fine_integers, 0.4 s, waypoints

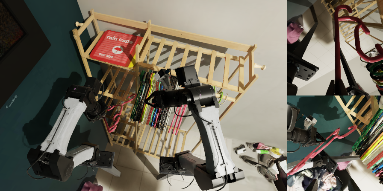R 193 -48 356, 17 74 -65, 45 -65 -62, 44. L 175 185 191, 7 -15 -99, 69 -71 15, 7. Camera -121 -35 921, 51 3 -86, 8 -100 1
19314,-4847,35593,-22779,-4529,-4390,4412,17526,18482,19118,27640,11125,81,746

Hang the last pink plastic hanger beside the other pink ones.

15437,240,36026,-22517,-3516,-1140,4438,15005,17849,19729,27979,10548,-1009,0
